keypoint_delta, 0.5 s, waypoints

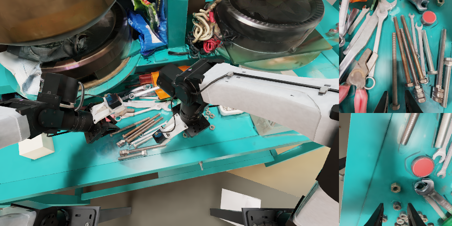R 56 500 210, 1 100 -1, -54 1 84, 36. L -180 495 219, 52 82 24, 45 -2 -89, 25. Camera 551, 0 88 47, 100 0 0

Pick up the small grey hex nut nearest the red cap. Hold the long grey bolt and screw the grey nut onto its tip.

R498536496502501498495500505 L501541503497501505501501497
